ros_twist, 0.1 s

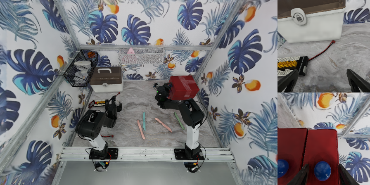R 497 -221 192, 76 -65 -1, 4 3 100, 53. L 391 279 78, 94 16 -31, 11 -98 -15, 93. Camera -127 56 862, 63 0 -77, 0 -100 0

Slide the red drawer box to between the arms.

right_twist: {linear: {x: 0.000, y: 0.000, z: 0.000}, angular: {x: 0.00, y: 0.00, z: 0.00}}
right_gripper: {position: 0.048}
left_twist: {linear: {x: 0.000, y: 0.000, z: 0.000}, angular: {x: 0.00, y: 0.00, z: 0.00}}
left_gripper: {position: 0.093}
